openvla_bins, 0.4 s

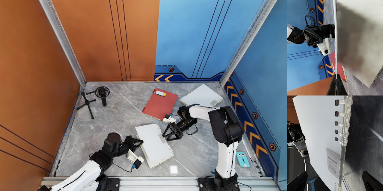R 136 244 846, -81 59 2, 38 48 79, 94. L -14 253 786, 83 -10 55, -32 72 61, 2. Camera 890, 0 -63 -77

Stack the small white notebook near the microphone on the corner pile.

115 134 122 129 130 132 255 128 128 128 128 128 128 0
